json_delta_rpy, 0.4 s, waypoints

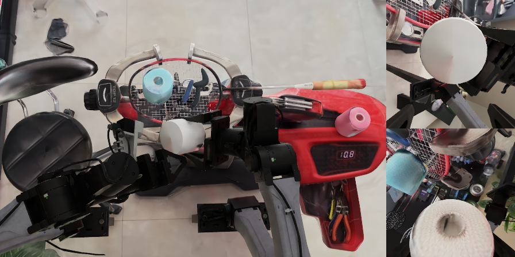R 184 -80 1172, 28 77 -57, -89 -1 -45, 80. L 110 -26 1208, 31 -75 -58, 6 -59 80, 92. Camera -3 2 1932, 26 -12 -96, -3 -99 11

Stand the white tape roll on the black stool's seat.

{"right": {"position": {"x": 2.9, "y": -0.7, "z": 5.0}, "rotation": {"roll": -0.4, "pitch": -2.8, "yaw": -0.5}, "grip": 0.68}, "left": {"position": {"x": 1.0, "y": -1.2, "z": 4.7}, "rotation": {"roll": -1.3, "pitch": -0.6, "yaw": 0.5}}}
